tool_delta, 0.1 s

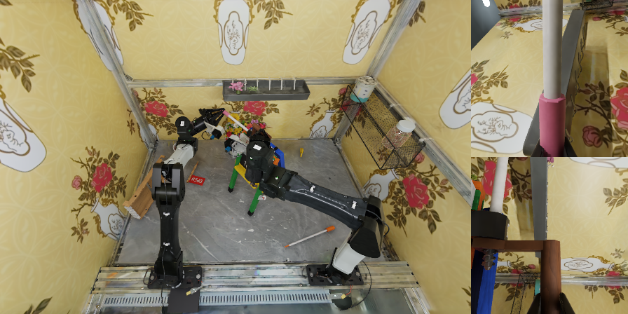R 85 473 513, 20 1 98, 0 -100 1, 15. L -66 527 716, 86 -28 43, 22 96 17, 15. Camera 889, -1 76 65, 100 1 0

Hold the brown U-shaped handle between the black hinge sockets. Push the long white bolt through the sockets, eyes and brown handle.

R497503498500501499485 L517500508503506501485
